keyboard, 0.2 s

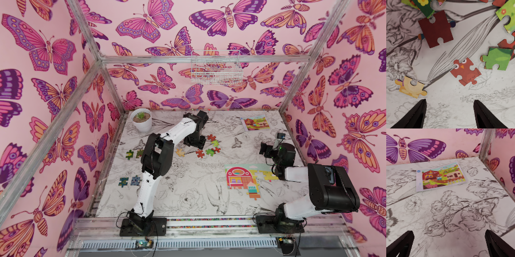R 438 785 524, 12 42 90, 99 3 -14, 92. L 13 801 522, 4 99 10, 94 0 -35, 62. Camera 879, 0 77 63, 100 0 0

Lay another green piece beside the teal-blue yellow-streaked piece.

L> d21 w1 k1 e1
